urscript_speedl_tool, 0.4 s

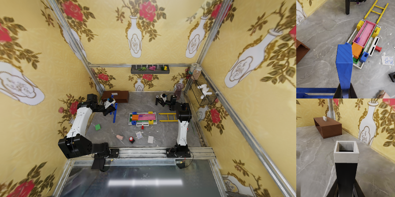R 113 792 650, -86 17 48, 49 0 87, 22. L -300 641 426, 63 67 39, 53 0 -85, 10. Camera 893, 0 76 65, 100 1 0

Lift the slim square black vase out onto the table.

speedl(in_tool([0.000, 0.001, -0.001, -0.01, -0.01, 0.01]), a=5) # right
rq_move(134) # right
speedl(in_tool([0.000, 0.000, 0.000, 0.00, 0.00, 0.00]), a=5) # left
rq_move(255) # left
